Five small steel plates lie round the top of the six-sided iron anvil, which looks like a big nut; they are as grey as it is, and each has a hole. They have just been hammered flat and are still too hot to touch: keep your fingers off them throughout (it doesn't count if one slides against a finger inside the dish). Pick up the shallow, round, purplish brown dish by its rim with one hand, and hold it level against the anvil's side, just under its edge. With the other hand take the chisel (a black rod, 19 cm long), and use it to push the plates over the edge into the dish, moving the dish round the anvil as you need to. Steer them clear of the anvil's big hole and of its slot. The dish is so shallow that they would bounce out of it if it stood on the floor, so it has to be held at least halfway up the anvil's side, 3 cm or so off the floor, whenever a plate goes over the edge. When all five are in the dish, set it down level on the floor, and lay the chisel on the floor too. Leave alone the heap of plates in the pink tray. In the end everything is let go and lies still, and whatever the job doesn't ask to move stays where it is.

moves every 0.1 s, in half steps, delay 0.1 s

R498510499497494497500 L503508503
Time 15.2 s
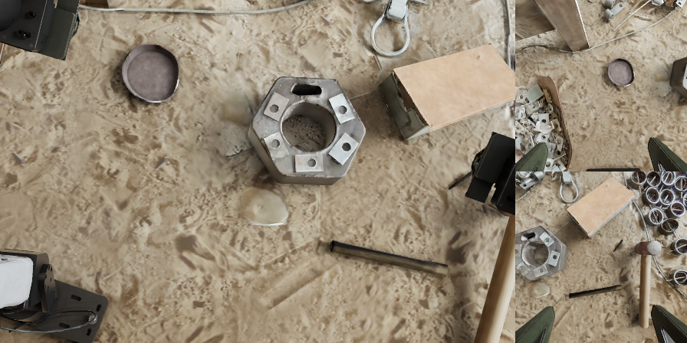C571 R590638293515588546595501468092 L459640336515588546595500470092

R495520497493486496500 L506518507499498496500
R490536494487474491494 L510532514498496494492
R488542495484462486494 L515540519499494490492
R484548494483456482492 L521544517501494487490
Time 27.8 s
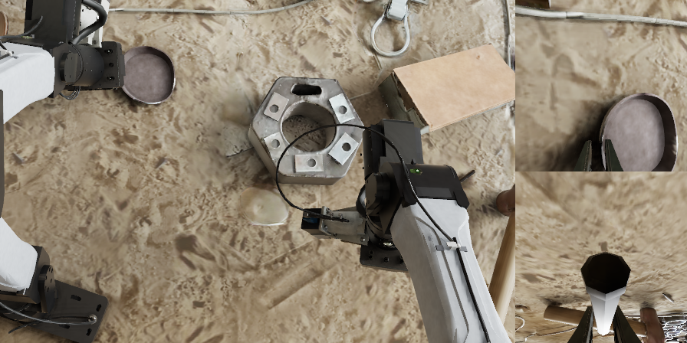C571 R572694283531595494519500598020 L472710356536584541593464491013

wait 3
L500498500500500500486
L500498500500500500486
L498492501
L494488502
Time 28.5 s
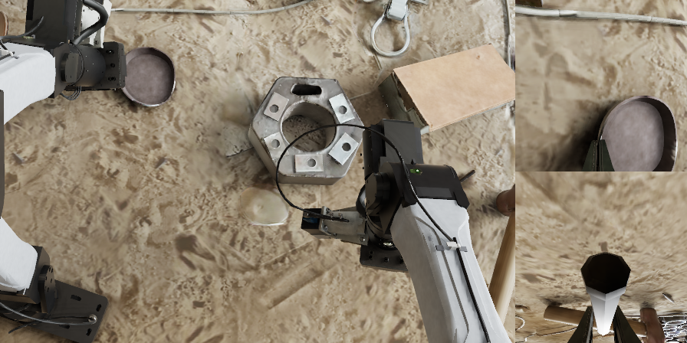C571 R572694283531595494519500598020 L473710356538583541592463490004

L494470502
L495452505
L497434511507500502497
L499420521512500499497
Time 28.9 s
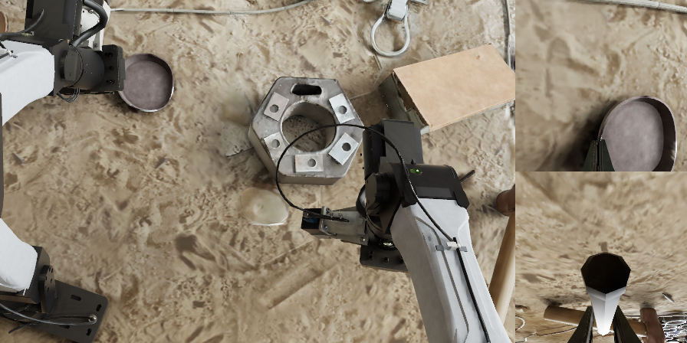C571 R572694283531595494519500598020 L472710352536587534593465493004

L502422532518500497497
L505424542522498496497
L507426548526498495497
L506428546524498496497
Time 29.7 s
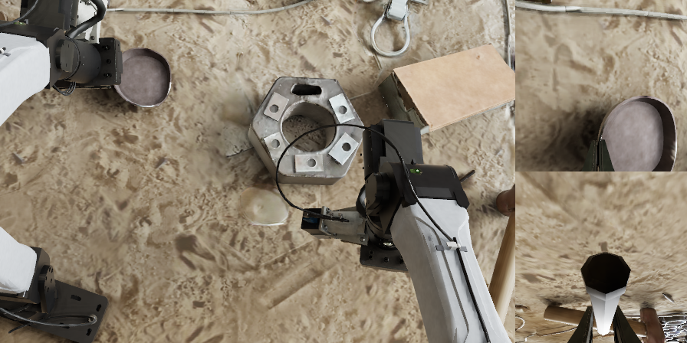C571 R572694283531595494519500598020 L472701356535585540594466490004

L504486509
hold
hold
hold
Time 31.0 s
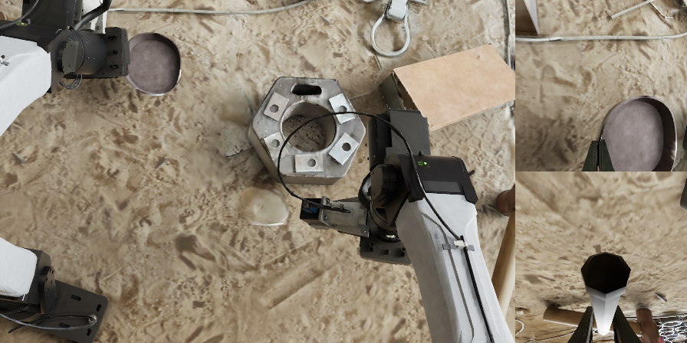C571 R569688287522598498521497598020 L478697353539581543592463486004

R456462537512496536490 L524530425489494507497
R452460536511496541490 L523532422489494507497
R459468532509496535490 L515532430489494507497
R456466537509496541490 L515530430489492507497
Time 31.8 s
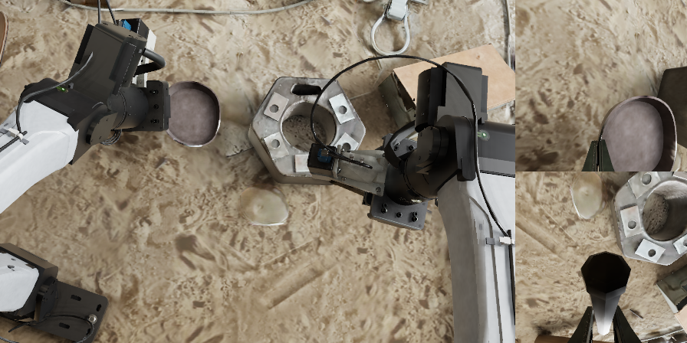C571 R559671299487598514523489597020 L493696332540582540591462486004

R436456548516490562490 L502538423489476511497
R441458551516490562490 L507536424491478513497
R445458552518492561490 L511536423493480512497
R455470541515492550490 L496534445495482512497
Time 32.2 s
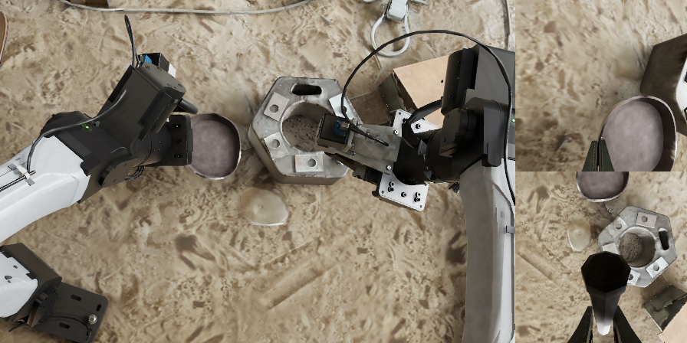C571 R553665305463590521525488596020 L501697319539584538592462489004

R457470542517492549490 L492534448497480513497
R461468548518492553490 L497532443498482515497
R466472544517492547490 L495532450499486513497
R466472544517492549490 L498528455501486512497
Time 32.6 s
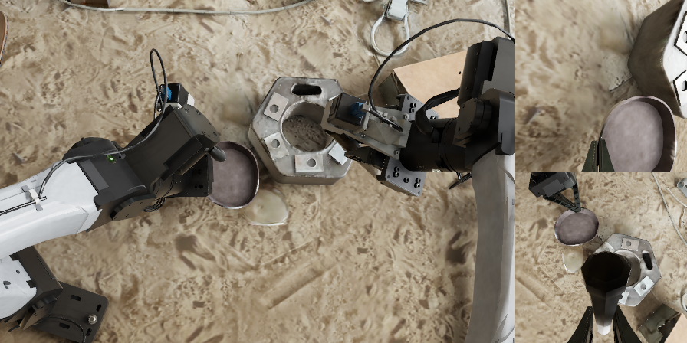C571 R550661310448581527527486595020 L506698309539585535592462491004

R464470545520492553490 L504526453503488512497
R469472539517494547490 L502526460503490512497
R469474537516492552490 L513526470504490514497
R469474539519492555490 L527526476504492515497
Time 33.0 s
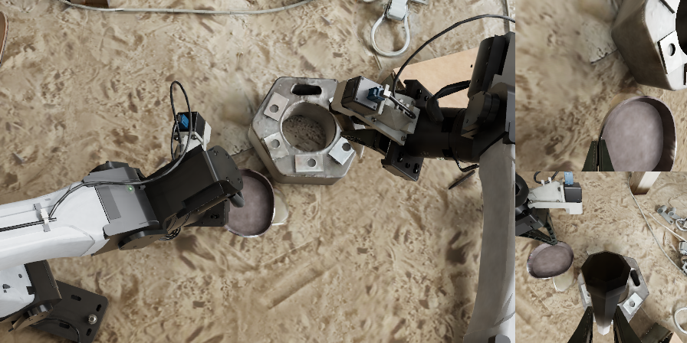C571 R548659315436570533529482594020 L511699300539586534592461491004

R472478536516494552490 L527518485506492513497
R471484531512492555490 L540508494509492510497
R468490529510492561490 L552506501509492510497
R472498520506492554490 L538508504509494510497
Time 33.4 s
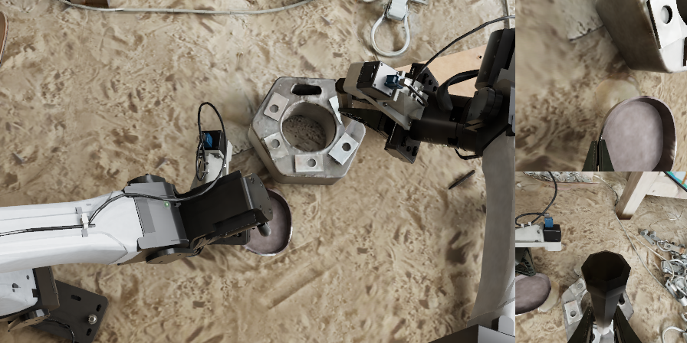C571 R547655323426554541531474591020 L520700295537588531593464490004

R474518505493494552490 L541508508509494510497
R479528497488494547490 L546510510511494511497
R482528496486496541490 L540510510511494511497
R488532493485496535490 L532510512511496511497
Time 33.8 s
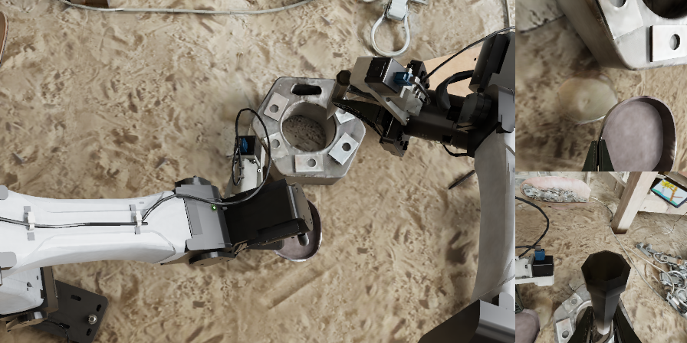C571 R546659324420544540535480592020 L531700293537588529593465490004

R489526490487498530490 L525510516511496511497
R489524490489498528490 L527510516511498511497
R489524490488496526490 L521510515511498511497
R490518492490496525490 L506512513511498511497
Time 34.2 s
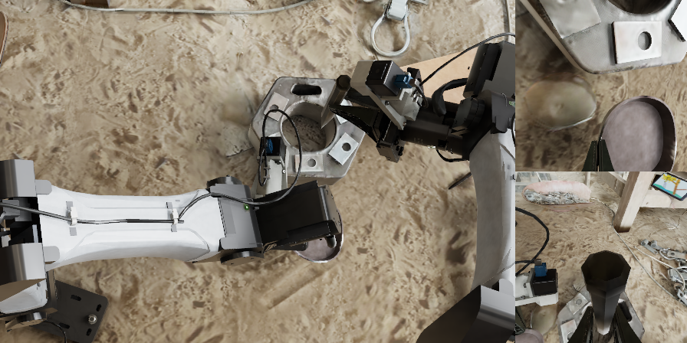C571 R546661324419544539536484592020 L537700294536588529593465489004

R490516486490496525490 L497512521513498509497
R491514482492498525490 L492512525513498511497
R490514478492498525490 L494512531513498511497
R490512478494498524490 L496510532513498509497
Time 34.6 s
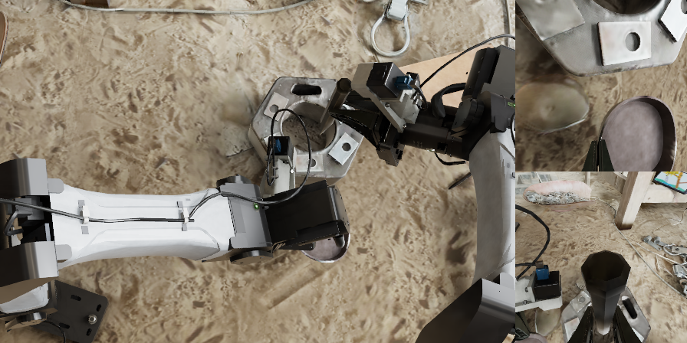C571 R546664323419544538537489592020 L539700294537588529593465489004

R488504478498498523490 L491510536511496510497
R488500476498498523490 L489510538511494510497
R486492479502498522490 L488512534511494510497
R486486485503498520490 L488514526511496510497
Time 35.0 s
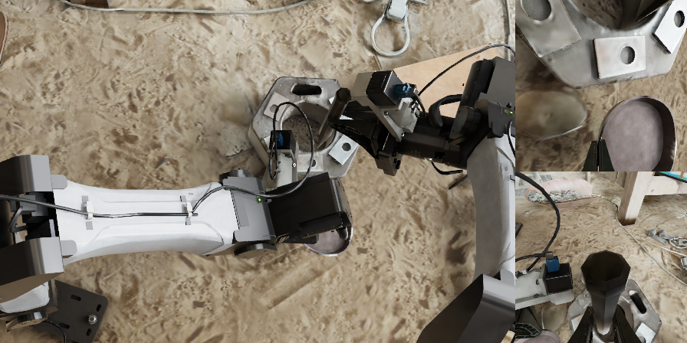C571 R547667321419544537538493592020 L539699297537588530593465490004

R486484485503496520490 L487514522511498511497
R486484487503496520490 L487514520511498511497
R486484487503496520490 L487514522511498511497
R487484489503496520490 L487514520511498511497
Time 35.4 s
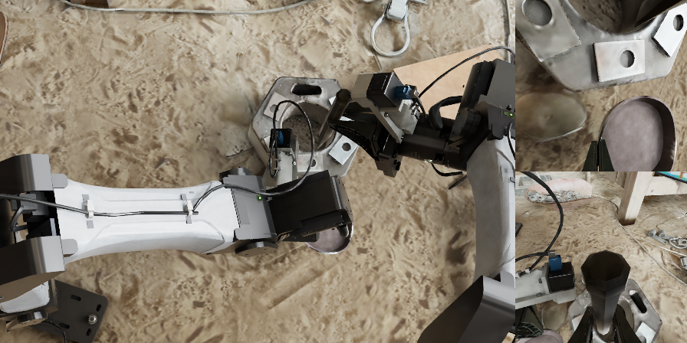C571 R547666321418543538538493592020 L539700297536588531593466490004

R486484487503496520490 L487512520511498510497
R487486491504498515490 L490506515508498506497
R490486494503498512490 L492502510505498505497
R493488496500498508490 L495504505
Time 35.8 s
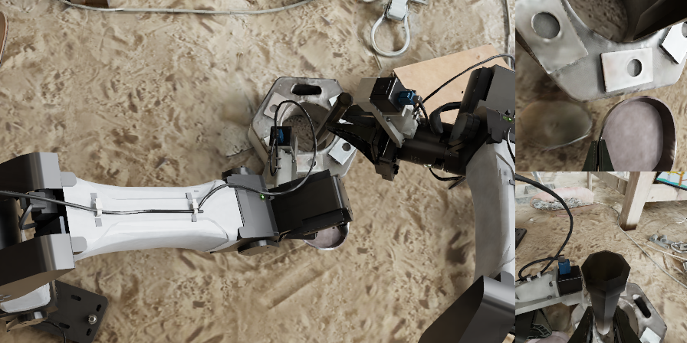C571 R546666319416538537538494592020 L538700299533588534594469489004

R496492501
R499494502
R501498504
R501498504
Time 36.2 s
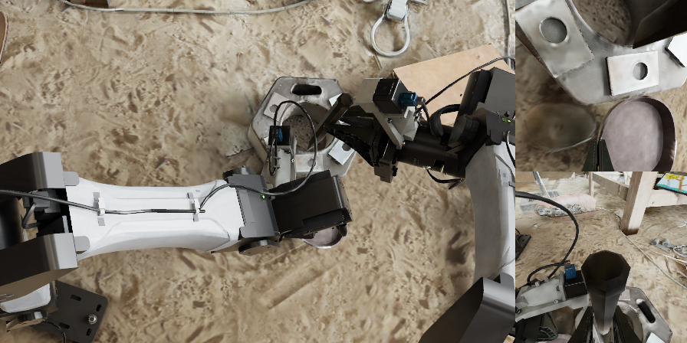C571 R545665319414536537538495592020 L538701299532588535595470489004

R501498504
R501500504
R501500504
R501500504
R501500504
R503500503
R503500503
R503498503
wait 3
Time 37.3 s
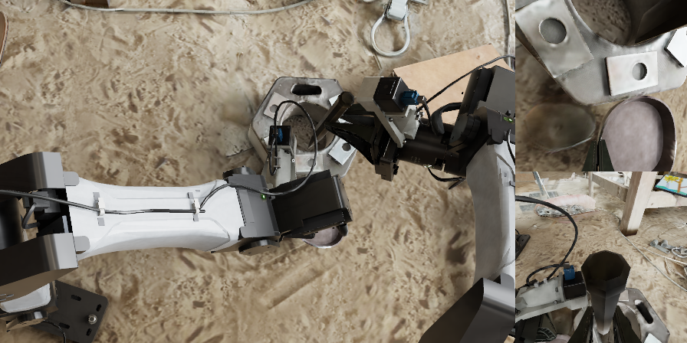C571 R545664319414536537538494592020 L538701299532588535595470489004

R500504500
R500504500
R502506499 L499498498
R504506499 L498498499
R504508499498502501490 L496496499
R504508499 L493496498
R505508497 L493496498
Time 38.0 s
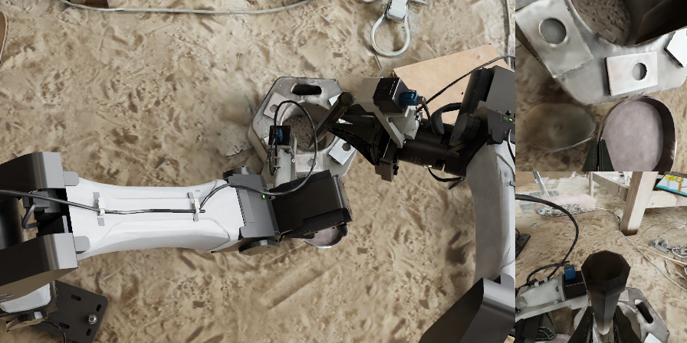C571 R545664319414536537537494593020 L538701299532588535595470489004

R505510495 L493496498
R504510493496504501490 L494496500
R503510487496504501490 L494496500
R504512482494504502490 L494496500
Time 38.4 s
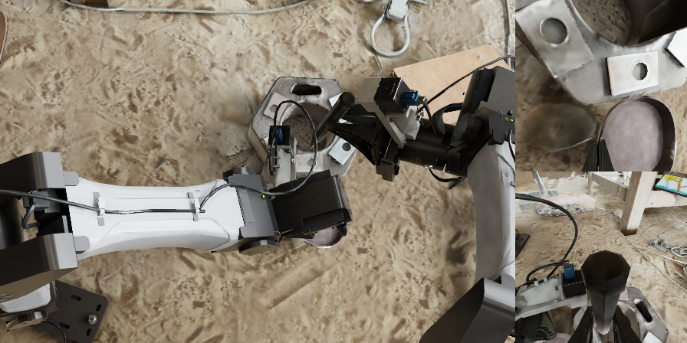C571 R546664319415537538538494592020 L538701300532588535595470489004

R503512479495504503490 L495496497
R500512475495504503490 L495496497
R499510471495504503490 L495496497
R497504472 L497496497
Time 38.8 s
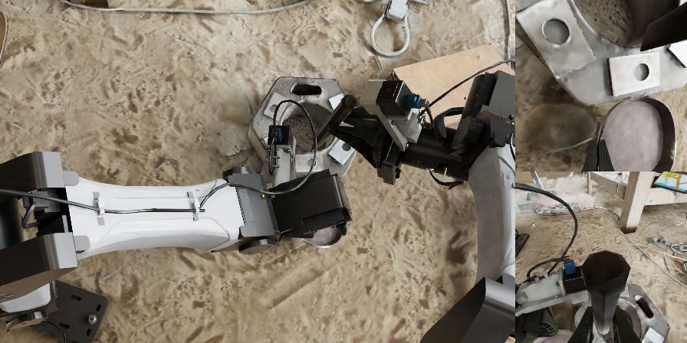C571 R546665318415537538539496592020 L537701299532588535595470489004

R499502471 L497496497
R496506470497504503490 L496496499
R496508470 L496500499
R496508470497504503490 L496502499
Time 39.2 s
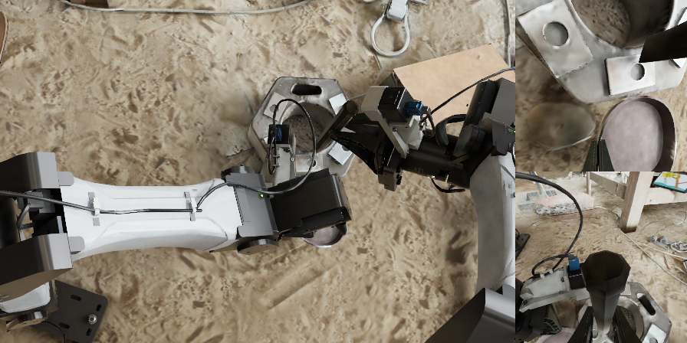C571 R546665316415537539540496591020 L538700299533588535594469489004

R499506473 L496506499
R499506471497504503490 L496506499
R498506469497506503490 L496506499
R497508464497506503490 L496506499
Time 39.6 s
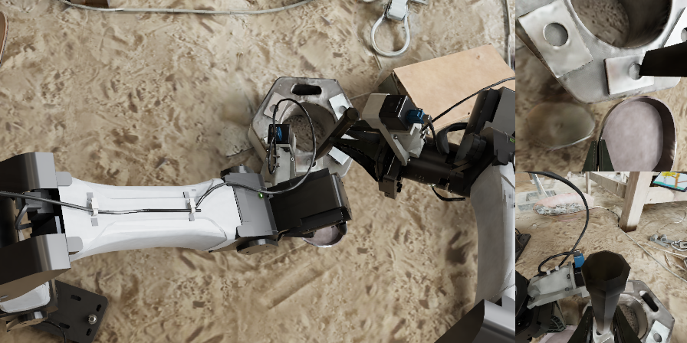C571 R547665313416537540542496591020 L537700299533588535595469489004

R497508464497506503490 L498504499
R497508472497504503490
R497510474495504503490
R497512472495504503490
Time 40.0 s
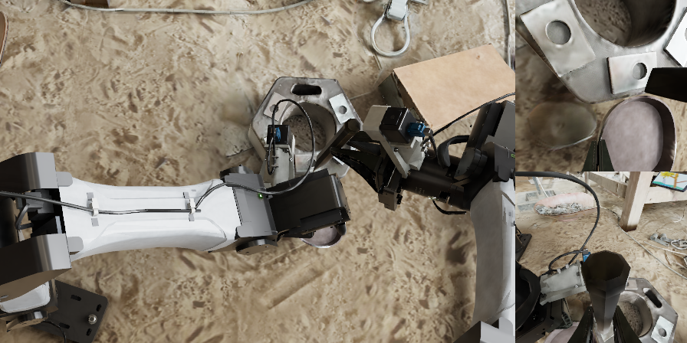C571 R547665310417537542543496590020 L537700299532588535595470489004

R498512468495506503490
R497510472497504503490
R495508474
R494506477497502503490
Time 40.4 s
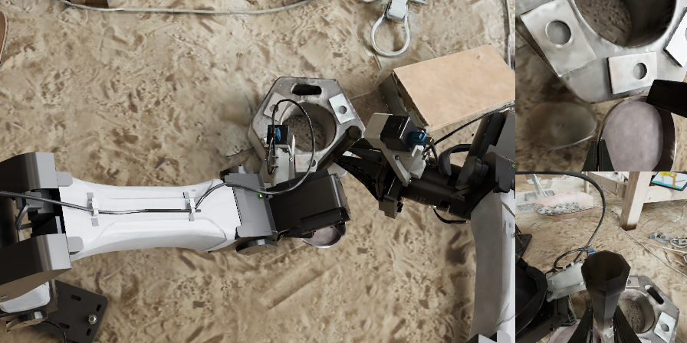C571 R547665309418537543545495589020 L537700299532588535595470489004

R494508479
R495508481
R495510483
R495510483
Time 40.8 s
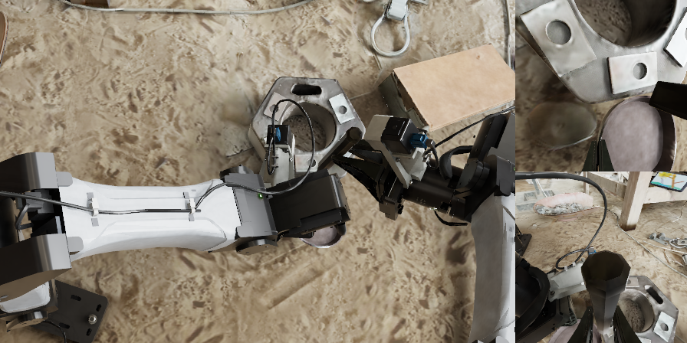C571 R547665308418537544545495589020 L537700299532588535595470489004

R495510483
R495510483
R497508488
R498504492
R499502496
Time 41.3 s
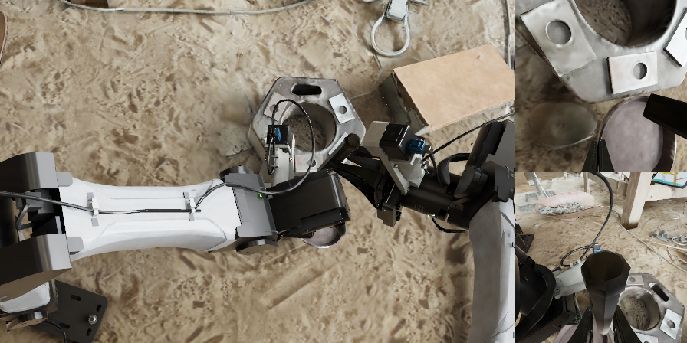C571 R547666306418537543545497589020 L537700299532588535595470489004

hold
hold
hold
R497490497504500499490
R496484493508500498490
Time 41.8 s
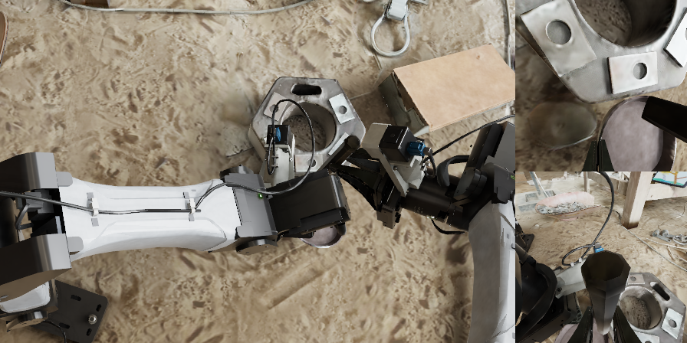C571 R547666306418537543546497589020 L537700299532588535595470489004

R492472492511500495490
R490468494515500494490
R491474527511494495490
R491484560506490498490
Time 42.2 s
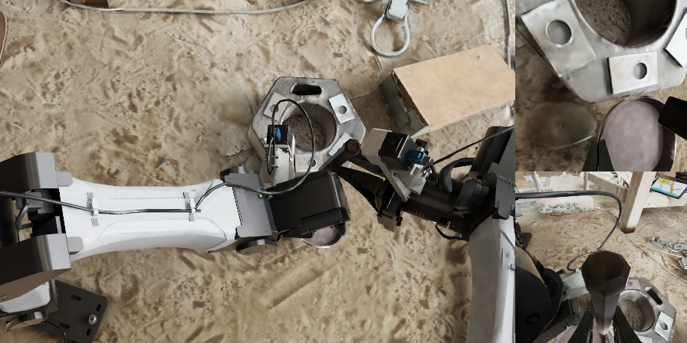C571 R546661304419536547545487588020 L537700299532588535595470489004

R493490574502488499490
R497490582500488500490
R497492575500490500490
R498492571502490499490
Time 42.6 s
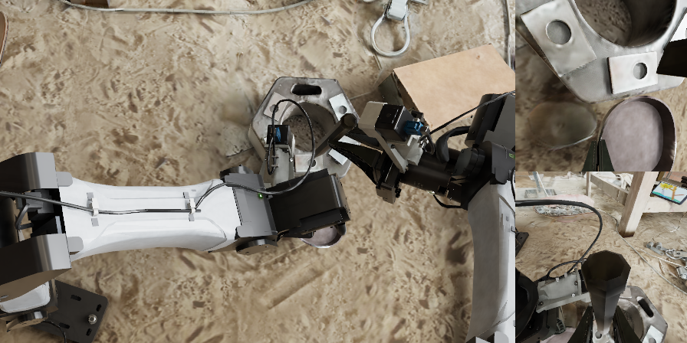C571 R545661316416536541539488591020 L537700299532588535595470489004

R497496559500492500490
R497504544498494501490
R498512532496496501490
R498512523
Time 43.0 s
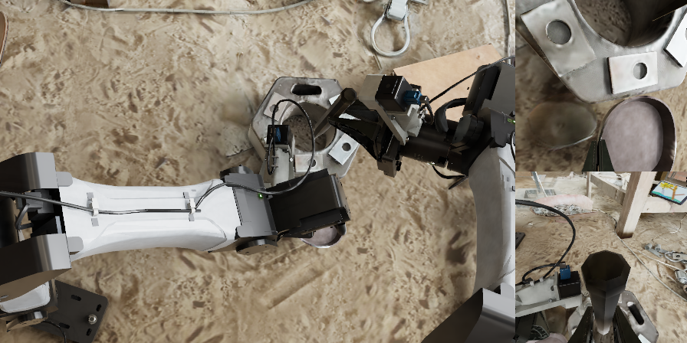C571 R546663320415536539538490592020 L537700299532588535595470489004

R498508517496498501490
R499506511
R500508506496500501490
R501510502
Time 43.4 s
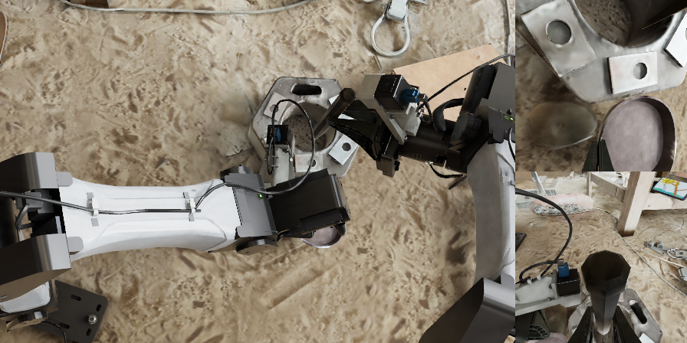C571 R546664320415536538538491592020 L537700299532588535595470489004

R501512496494500502490
R499512496
R498512499
R499508502
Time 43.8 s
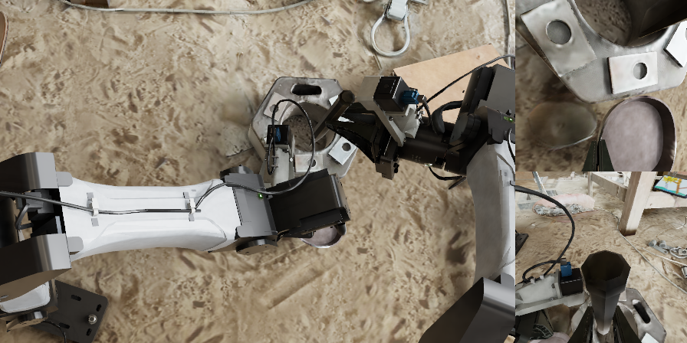C571 R545664320415536538538493592020 L537700299532588535595470489004

R499508502
R501508502
R499508502
R499508502
R501508502
R501506502
R501506502
R501506502
R501504502
hold
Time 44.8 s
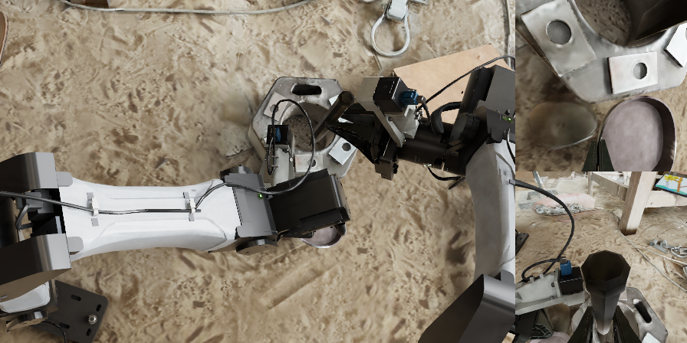C571 R545665320415536537538494592020 L537700299532588535595470489004

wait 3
R500500500
R499502498
R501504496498502501490
R500504494
R500504492
R502502491
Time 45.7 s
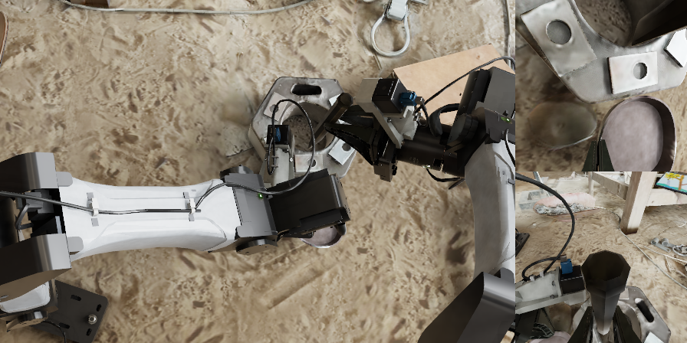C571 R545666319414536537538495593020 L537700299532588535595470489004

R501500489500504500490
R502500485
R501500481
R501500479
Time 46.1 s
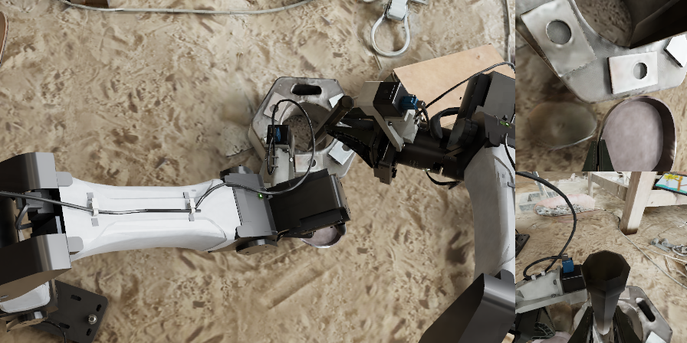C571 R545666318414535538538495592020 L537700299532588535595470489004

R503500479497504497490
R503500479497504497490
R502500477497506497490
R502500477497506495490
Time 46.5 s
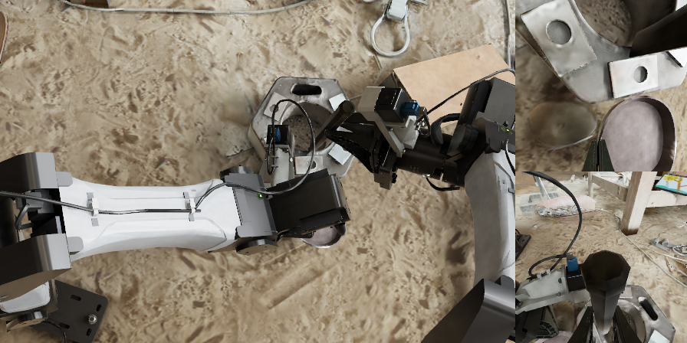C571 R545666317414534538539495592020 L537700299532588535595470489004

R502500477497506495490
R505500480497506495490
R505500478497506495490
R505500478497506495490
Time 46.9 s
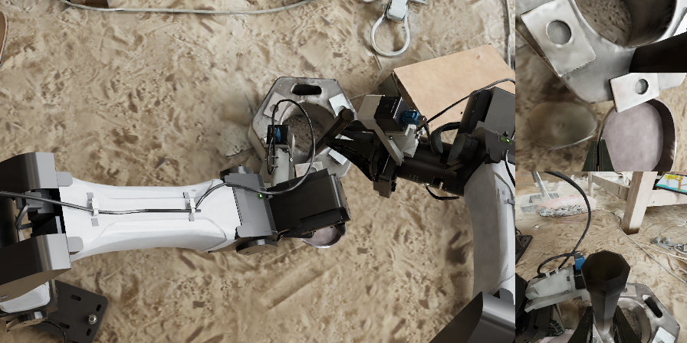C571 R545666314415534539540496592020 L537700299532588535595470489004

R505500478497506495490
R504500476497506497490
R505502474497508497490
R504502470497508497490
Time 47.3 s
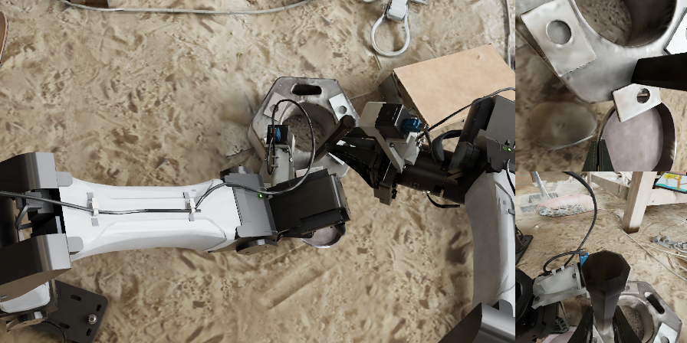C571 R546667312415534540541496591020 L537700299532588535595470489004

R504502476497506495490
R503502479497506495490
R505502478497506495490
R504502474497506497490
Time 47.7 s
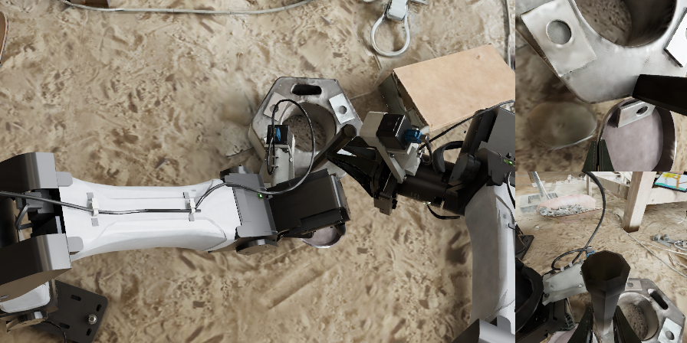C571 R546667309416535541543496590020 L537700299532588535595470489004

R505502480497506497490
R502500483498504494490
R502496483500504494490
R502496485500504494490
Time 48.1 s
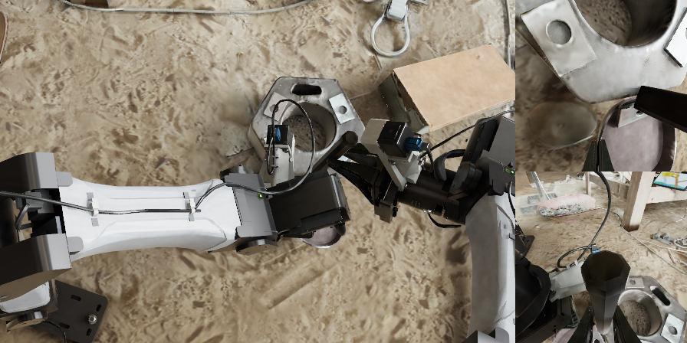C571 R546667307417535542544497590020 L537700299532588535595470489004

R501496489501504496490
R502496491
R502496491
R502496491
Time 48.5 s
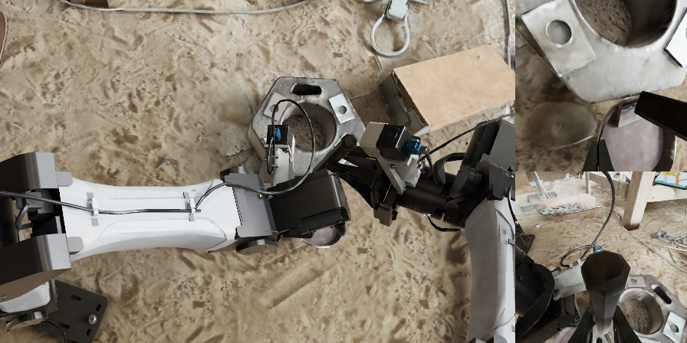C571 R546667307417535543544497590020 L537700299532588535595470489004

R502496493
R501496496
hold
hold
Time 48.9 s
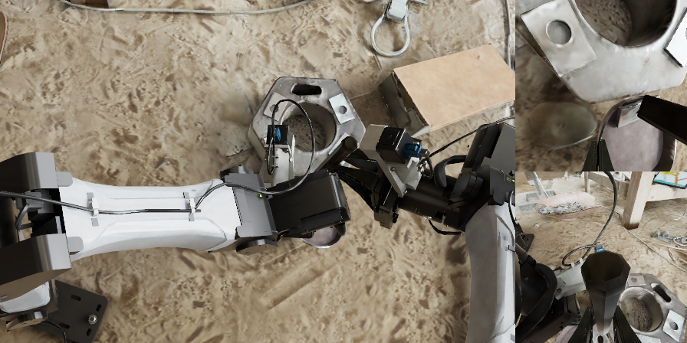C571 R546666306418536543545496589020 L537700299532588535595470489004

hold
hold
hold
R499492496505500497490
R497484490509500496490
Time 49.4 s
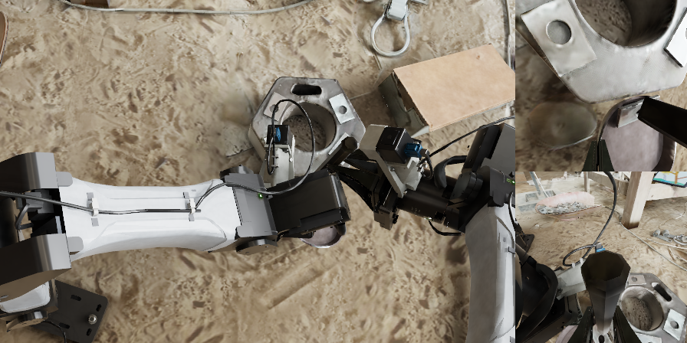C571 R546666305418537544546497589020 L537700299532588535595470489004

R497470490515500494490
R499464490516500492490
R519472518513500494490
R538480544507500496490
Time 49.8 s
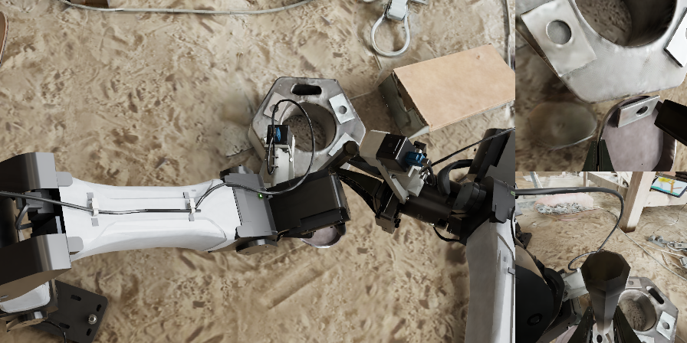C571 R546662303419537547546490588020 L537700299532588535595470489004

R545482560507500496490
R552484571509498496490
R554484572507498496490
R558486580507498496490
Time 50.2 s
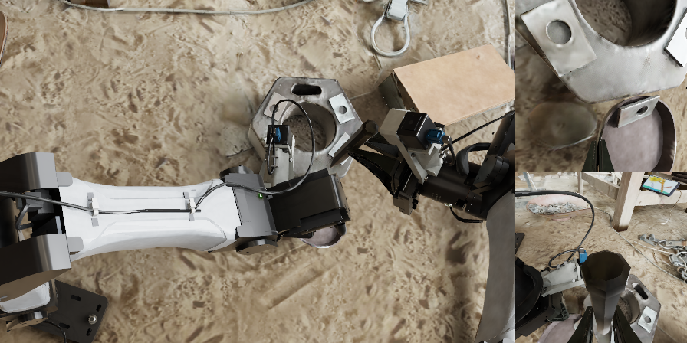C571 R555661314420537547548490587020 L537700299532588535595470489004

R556488578507500496490
R550490570507498496490
R545492559505498497490
R539496552505498497490
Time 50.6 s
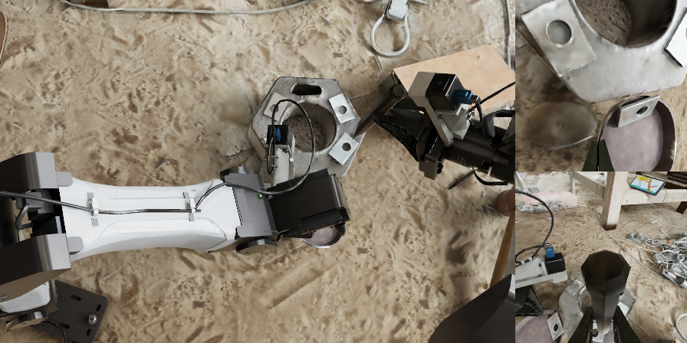C571 R562660323421537548548490587020 L537700299532588535595470489004

R530504542504498499490
R522512536
R516514529500498500490
R510512520501498502490
